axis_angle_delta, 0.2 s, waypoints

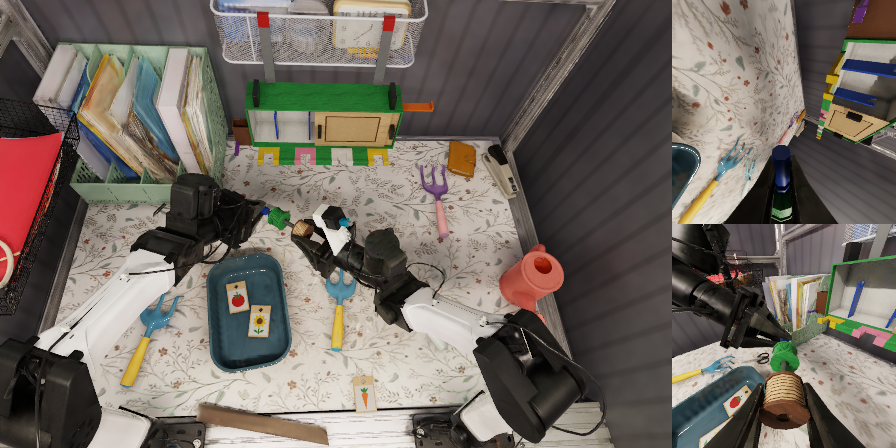R 361 12 204, 56 82 -13, 81 -58 -9, 38. L 421 104 192, 60 -55 -57, 54 -25 81, 16. Camera 12 -1 908, 46 -7 -89, -4 -100 5

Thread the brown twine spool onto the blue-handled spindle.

right position: 0.0 0.0 0.0; gripper: 0.0
left position: -0.2 -0.4 0.1; rotation: -0.13 0.62 -0.77 0.7; gripper: 0.0
